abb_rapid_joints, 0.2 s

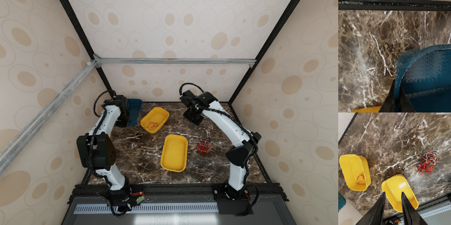R joints 37 115 126 -90 9 77, 342 -80 233, 26 -1 -97, -63 -76 -16, 33. L joints 4 104 92 -67 -9 -81, 381 360 150, 19 17 -97, 98 -7 18, 4. Camera -54 63 793, 65 -2 -76, -1 -100 1
T_ROB_R: MoveAbsJ [37.4,114.8,126.4,-90.0,9.4,76.7], vmax, fine, tool0;
T_ROB_R: g_MoveTo 32.9;
T_ROB_L: MoveAbsJ [4.3,103.6,92.4,-66.7,-9.1,-81.2], vmax, fine, tool0;
T_ROB_L: g_MoveTo 3.8;

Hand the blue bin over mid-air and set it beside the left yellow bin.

T_ROB_R: MoveAbsJ [37.4,115.1,126.6,-90.0,9.4,76.6], vmax, fine, tool0;
T_ROB_R: g_MoveTo 33.6;
T_ROB_L: MoveAbsJ [8.8,108.1,91.6,-62.4,-10.1,-81.0], vmax, fine, tool0;
T_ROB_L: g_MoveTo 0.0;
